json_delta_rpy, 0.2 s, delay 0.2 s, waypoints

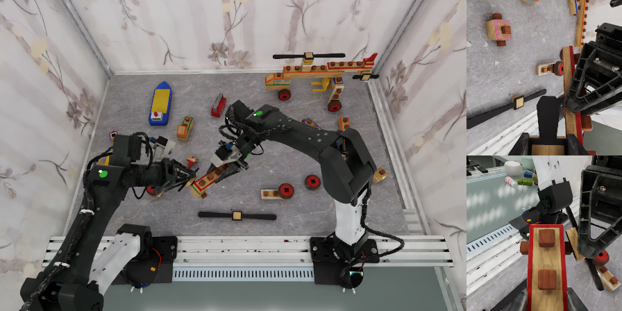R 175 82 182, -61 71 -37, 72 68 14, 31. L 170 153 187, 22 -81 -55, 1 -56 83, 30. Camera -127 9 879, 47 2 -88, 1 -100 -2

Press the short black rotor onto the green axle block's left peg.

{"right": {"position": {"x": 1.0, "y": 3.1, "z": 4.3}, "rotation": {"roll": 1.6, "pitch": -0.6, "yaw": 0.3}, "grip": 0.00}, "left": {"position": {"x": -4.0, "y": -4.0, "z": 2.0}, "rotation": {"roll": -11.0, "pitch": 10.6, "yaw": -7.7}, "grip": 0.00}}
